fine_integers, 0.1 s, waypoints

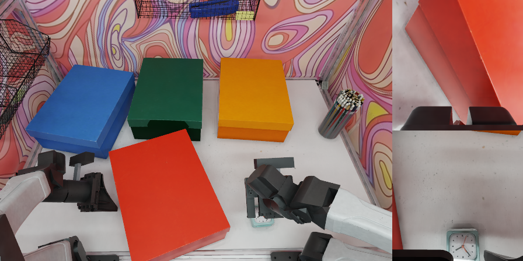R 135 -192 78, 51 4 -86, 5 -100 -2, 74. L 149 233 55, 24 -66 -71, -20 -75 63, 0. Camera -110 3 768, 60 -1 -80, -2 -100 1
13484,-19233,7797,-29965,-745,-8256,7400,14857,23268,5538,23919,-1263,3908,0

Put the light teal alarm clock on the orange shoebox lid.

13316,-19470,7332,-30086,-750,-8122,7392,14858,23295,5429,24016,-1308,3862,140
